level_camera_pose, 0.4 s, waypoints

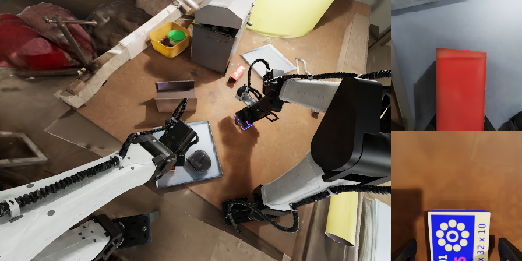R 253 531 325, -14 97 19, 86 3 51, 82. L -54 524 155, 0 95 32, 100 0 1, 38. Camera 552, 6 90 44, 100 -7 0
R563633331486597519586503551082 L486631289500595532600500501038

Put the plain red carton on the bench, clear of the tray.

R563621331487597521586500551082 L487611290500594534600499501019
